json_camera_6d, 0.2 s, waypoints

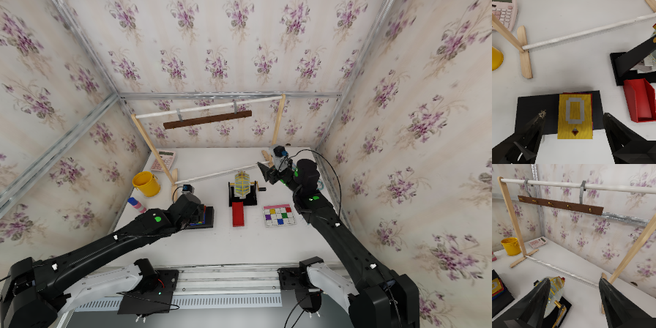R 81 -16 631, -59 -54 60, 79 -53 30, 68. L -232 194 695, -1 1 100, 100 1 1, 81. Camera 791, 1 -64 -77
{"right": {"position": [0.081, -0.016, 0.631], "rotation": [-0.160, -0.655, -0.738, 0.793, -0.531, 0.299], "gripper": 0.068}, "left": {"position": [-0.232, 0.194, 0.695], "rotation": [0.012, -1.000, 0.012, 1.000, 0.012, 0.007], "gripper": 0.081}}

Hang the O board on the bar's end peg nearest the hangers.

{"right": {"position": [0.098, 0.003, 0.635], "rotation": [-0.379, -0.543, -0.749, 0.699, -0.699, 0.153], "gripper": 0.074}, "left": {"position": [-0.232, 0.194, 0.695], "rotation": [0.011, -1.000, 0.012, 1.000, 0.011, 0.007], "gripper": 0.082}}
